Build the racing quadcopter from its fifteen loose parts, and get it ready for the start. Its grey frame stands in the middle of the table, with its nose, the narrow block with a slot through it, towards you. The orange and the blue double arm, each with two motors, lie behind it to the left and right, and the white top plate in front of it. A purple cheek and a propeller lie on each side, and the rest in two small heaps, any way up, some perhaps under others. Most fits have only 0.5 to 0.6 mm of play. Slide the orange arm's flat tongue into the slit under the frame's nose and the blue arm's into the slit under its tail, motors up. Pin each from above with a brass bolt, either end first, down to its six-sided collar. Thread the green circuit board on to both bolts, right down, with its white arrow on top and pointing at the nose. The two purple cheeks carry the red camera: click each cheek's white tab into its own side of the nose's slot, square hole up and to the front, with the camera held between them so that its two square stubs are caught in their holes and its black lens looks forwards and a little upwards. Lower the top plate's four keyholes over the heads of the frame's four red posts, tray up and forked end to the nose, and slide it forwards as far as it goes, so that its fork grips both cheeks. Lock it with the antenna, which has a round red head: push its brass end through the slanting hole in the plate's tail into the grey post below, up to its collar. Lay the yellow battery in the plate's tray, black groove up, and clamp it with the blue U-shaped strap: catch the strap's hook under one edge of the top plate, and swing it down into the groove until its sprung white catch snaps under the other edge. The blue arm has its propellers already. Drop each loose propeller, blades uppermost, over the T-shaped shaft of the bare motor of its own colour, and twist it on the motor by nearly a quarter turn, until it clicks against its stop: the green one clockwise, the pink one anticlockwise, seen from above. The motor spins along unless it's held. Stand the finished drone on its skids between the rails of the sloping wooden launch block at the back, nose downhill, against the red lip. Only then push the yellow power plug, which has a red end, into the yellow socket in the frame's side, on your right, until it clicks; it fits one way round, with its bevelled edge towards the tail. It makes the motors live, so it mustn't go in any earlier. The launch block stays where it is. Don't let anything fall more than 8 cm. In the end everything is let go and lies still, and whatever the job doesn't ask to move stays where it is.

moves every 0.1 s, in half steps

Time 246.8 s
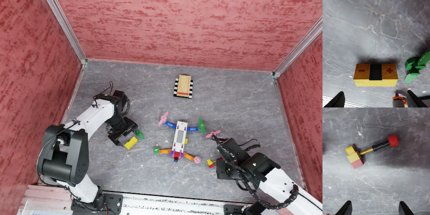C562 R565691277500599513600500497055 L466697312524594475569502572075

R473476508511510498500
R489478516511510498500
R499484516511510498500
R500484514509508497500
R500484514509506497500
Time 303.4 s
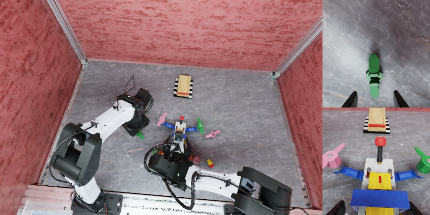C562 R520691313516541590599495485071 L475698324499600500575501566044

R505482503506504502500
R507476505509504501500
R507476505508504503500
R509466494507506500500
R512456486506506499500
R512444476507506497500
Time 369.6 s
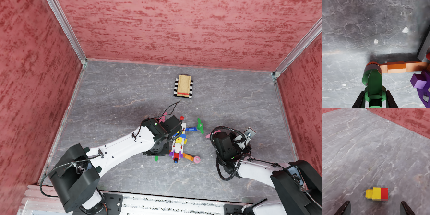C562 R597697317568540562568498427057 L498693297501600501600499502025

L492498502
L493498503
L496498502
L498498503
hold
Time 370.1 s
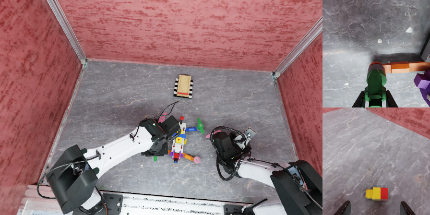C562 R597697317568540562568498427057 L496692297500600501600500503025

hold
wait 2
L501500503
L501502506498500499490
L502502504
hold
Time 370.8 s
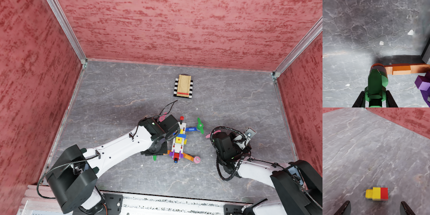C562 R597697317568540562568498427057 L496692298500600501600500504025

L504502501
L504502501
L506502499
L506502499
L504502501
L504502501
L504502501
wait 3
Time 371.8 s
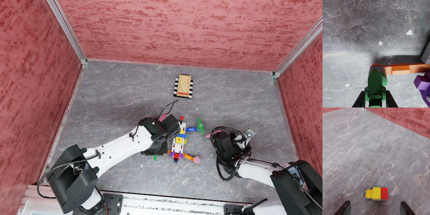C562 R597697317568540562568498427057 L496692298501600501600499503025

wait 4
L502502497
L507504497499500497490
L507508497
L507512500
L504516501
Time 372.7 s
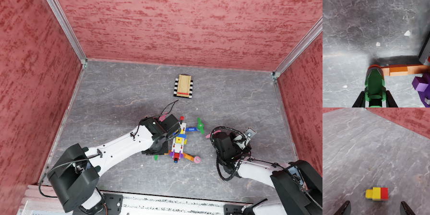C562 R597697317568540562568498427057 L497693298501600501600499503025

L502518501
L500520500
L498522499
L498518499
L498514499
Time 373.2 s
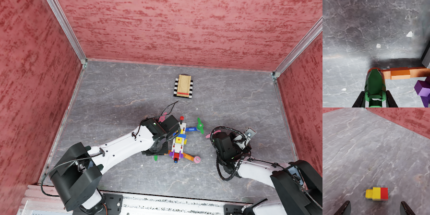C562 R597697317568540562568498427057 L497695298501600500600499503025

L498512499
L498510499
L498510499
L498508499
L498506499
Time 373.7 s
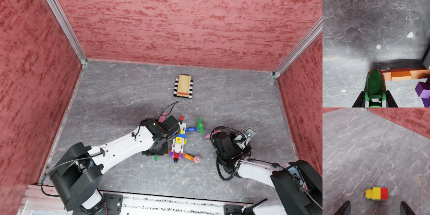C562 R597697317568540562568498427057 L497696298501600501600499503025

L498506499
L498506499
L498506499
L499506497
L499506497
L498506499
L498506499
L499506497
L499506497
L498504499499480502490
L498502499499462502490
L498500499497438501490
L500500500497420501490
L500500500497424501490
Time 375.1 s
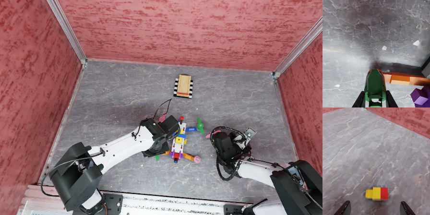C562 R597697317568540562568498427057 L497696298501600500596498529025

L500500500497432501490
L500498500499450502490
L501500498499466502490
L501500498499478502518
L501500498499486502518
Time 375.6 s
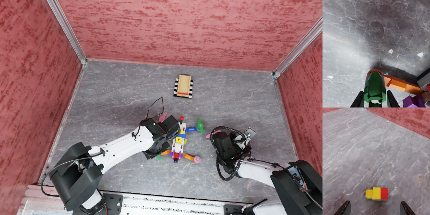C562 R597697317568540562568498427057 L497696299502600501586498551035

L501498498499492502514
L498498496499494502500
L496496495
L496496495
R499480494495498494500 L496496495
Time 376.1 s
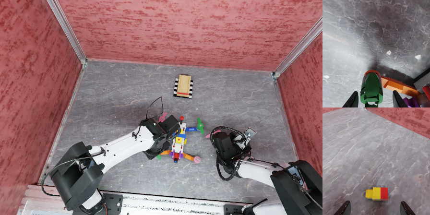C562 R597697317568540562568498427057 L498696299502600501584497554042

R497458486491498489500 L497496498
R461420493486478471492 L498496499
R421390501483458454492
R373392497476426432484 L498478499499502502500
R350406488472406417489 L495460497
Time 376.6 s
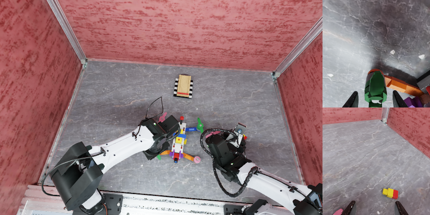C562 R581682316554533577584481449042 L497695298501600500584499554042

R353446473467392404485 L503444507508514496500
R365478463464386397491 L511436512518526488500
R392500466469398408486 L499432504539554476500
R405504473475408424491 L490430498559576463500
R414506477480418437495 L484446481571598457500
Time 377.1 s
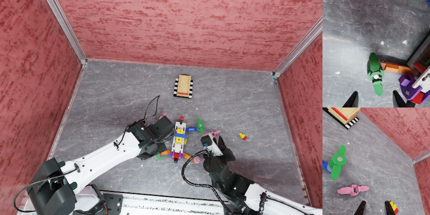C562 R560679308515532594573432512023 L494685296514598513593483532042

R416512473480420445500 L494460481578608454500
R400512462477404438491 L509474487581614449500
R387516449473386427491 L516478484583616448500
R378514444473378420488 L518476491584608446500
R370504446473376420492 L521468498585602444500
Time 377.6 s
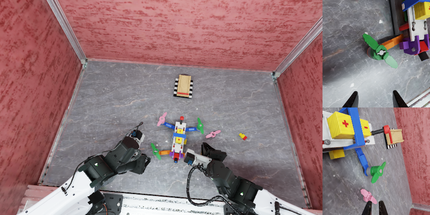C562 R544680302477548585522417552007 L486686288552581528584458465042

R353486459479386432490 L524462504585594447500
R345480468482398441500 L525458505587590451500
R331492473490418459500 L527454504592590455500
R325502476495432472500 L523452502596588457500
R355536470495452482500 L516464499595586458500
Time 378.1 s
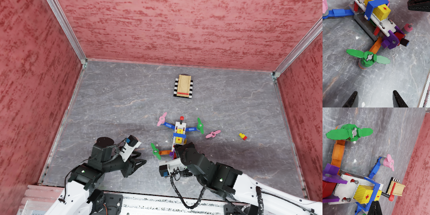C562 R514678298456564562468424556000 L484687290579555526550464421042

R391558471495466487500 L507478493592584462500
R441562476494480491500 L502496487578576464500
R467552484495486494500 L499504484571568464500
R475520495498492503500 L501496491567560464500
R476504496500492507500 L504484505565554462500
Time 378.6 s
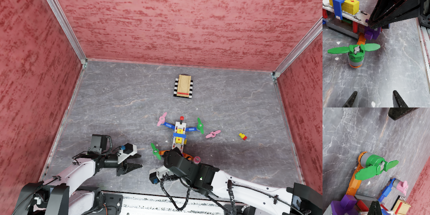C562 R507689295457571556455430555000 L482694288592539504514479403042

R479500495500492507500 L509484543561542465500
R480502494499494504500 L511498568550530467500
R483504493499494504500 L520510563537520472500
R486504493498494503500 L526514550526514477500
R487502494498494503500 L528508522518510481500
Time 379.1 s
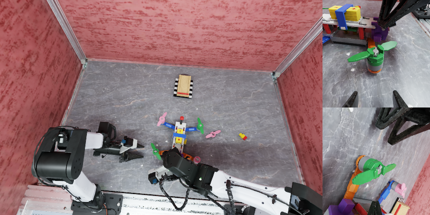C562 R505689295455570555456429555000 L484700299595530494496495400042

R491502496 L530502506513510482500
R494502498 L520492502509506484500
L512486501506504485500
L507484500503502485500
L507484497503502485500
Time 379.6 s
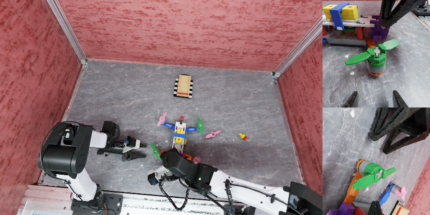C562 R504689294453570554455429554000 L486702300595529492493498400042

L506482499503502485500
L507482500505502486500
L506484499504502488500
L504488501504500491500
L503494499502500494500
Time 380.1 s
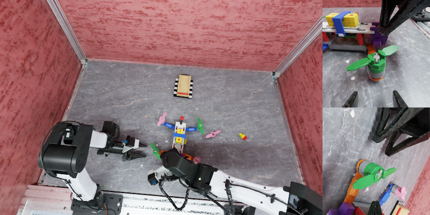C562 R504689294453570554455429554000 L487700300597524492492499400042

hold
L501502496
L500504493
L499504494
L499502497
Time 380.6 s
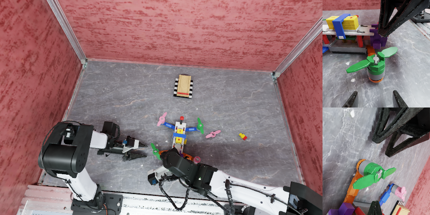C562 R504689294453570554455429554000 L487699299597522492492500400042

hold
hold
R498504499 L518502505504498501500
R498510499 L532504513507498500500
R498512499 L536502518510496500500
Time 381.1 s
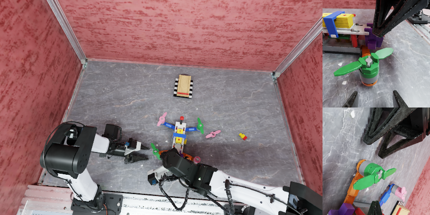C562 R504690294453570554455429554000 L490701297597522490491496400042

R497516498502500501500 L533496533514494497500
R497518498 L529496535513492499500
R498518496 L527500528512492501500
R499516497 L519500528512492504500
R501514498 L515502525512492504500
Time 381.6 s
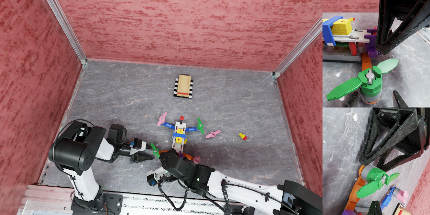C562 R503691294452570553455429554000 L495700297598519490491498400042

R504516498500500500500 L511506520509492504500
R507520497 L509510511507494505500
R508522496497500498500 L510512510505494506500
R507520497 L509510511508494506500
R504516498 L507508515508494506473
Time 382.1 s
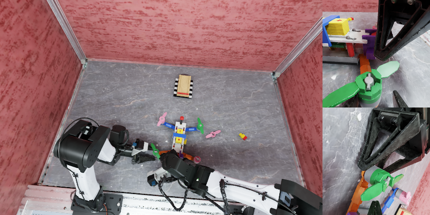C562 R503693294453570553455429554000 L497701296598519490490497401037

R506512499 L503508517508494506473
R506510499 L503506514507494505485
R506510499 L501506513507494505489
R506510499 L501506513507494505489
R506508499 L501506513507494505489
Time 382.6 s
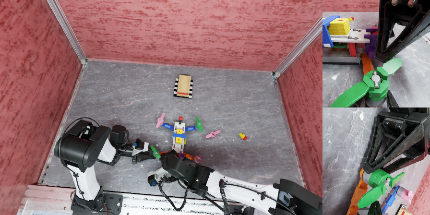C562 R504694293453571553455429554000 L497701296598520490490497400027

R503506499 L501506513507494505490
L501506513507496505490
L501506513505496503490
L501506513505496503490
L501506513505496503490
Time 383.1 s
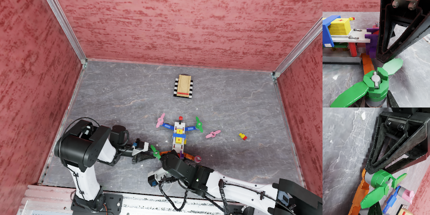C562 R504695293453571553454429554000 L497701297598520491491497400027

L500506510505496503490
L500506510505496503490
L500504510505496503490
L500504507
L501504506
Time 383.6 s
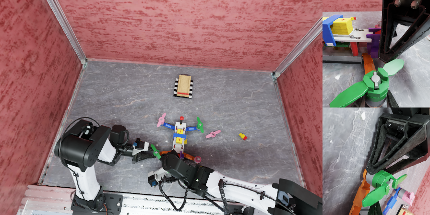C562 R504695293453571553455429554000 L497702297598520492492499400027

L501504503
L501504503
L501504503
hold
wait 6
R496500492
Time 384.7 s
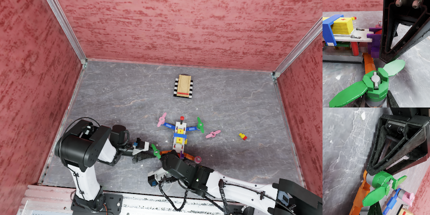C562 R504695293453571553455429554000 L498702298598521492492499400027

R491500484
R485500480
R479500478501502498500
R475500480
R470494487
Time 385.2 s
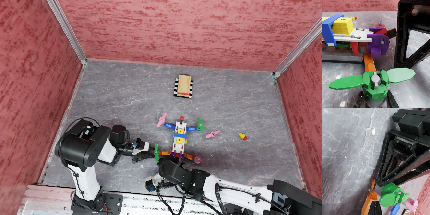C562 R501697289453572551453431555000 L498702298598521492492499400027

R465486498
R463482504
R474484506504502501500
R477482508
R479482510
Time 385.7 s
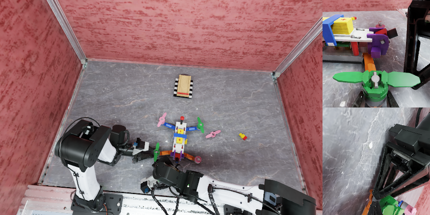C562 R497698288453572551453431555000 L498702298598521492492500400027

R473480511
R476480510
R479480512
R480478515504504501500
R477478518506504502500
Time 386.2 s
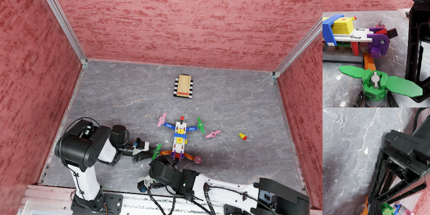C562 R494697288453572550453431555000 L498702298598521492492500400027

R479478517505504503500
R487480515506504502500
R491482513504504501500
R492480512506504502500
R492480512506504502500
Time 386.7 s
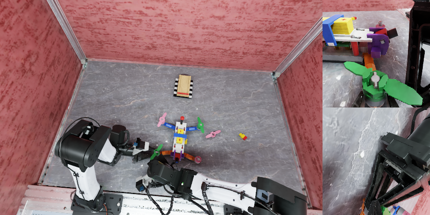C562 R493697289453572550453431555000 L498702298598521492492500400027

R492480512506504502500
R492482512505504503500
R492482512505502503500
R492482509505502503500
R492482509504502505500
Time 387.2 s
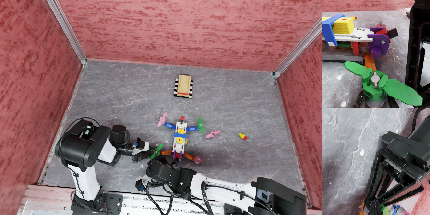C562 R493697289455573551452432555000 L498702298598521493492500400027

R490484508504502505500
R490484508505502506500 L497502498
R490484508504500508500 L497502498
R490484508503500507500 L498502496
R489486505503500507500 L498502496
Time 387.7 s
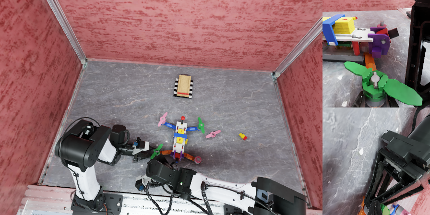C562 R493697290455573552452432555000 L498702298598521493493500400027

R488486504503500507500 L498502496
R489486502503500507500 L498502496
R489486505503500507500 L498502496
R489486505503500507500 L498502496
R489486505503500507500 L498502496
R489488502503500507500 L498502496
R489488502503500507500 L496502495
R491488503503500507500 L496504495
R491488503501500506500 L497502493
R491488503501500506500 L497502493
R491488503501500506500 L497502493
R491488503501500506500 L497502493
R491488503 L497502493
R491490503 L497502493
R491490503 L497504493
R492490502 L497502493
R492490502 L497502493
R492490502 L497502493
R492490502 L497504493
R492490502 L497504493
R492492502 L497502491
